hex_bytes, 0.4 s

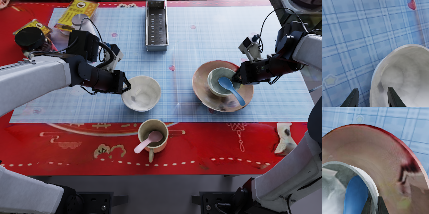R 259 520 362, -38 87 32, 92 31 24, 10. L -131 512 327, 42 85 33, 90 -35 -26, 39. Camera 578, -1 90 44, 100 1 0

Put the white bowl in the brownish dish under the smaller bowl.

8727EB7607E38467C8FFF80080483D80B808805B09
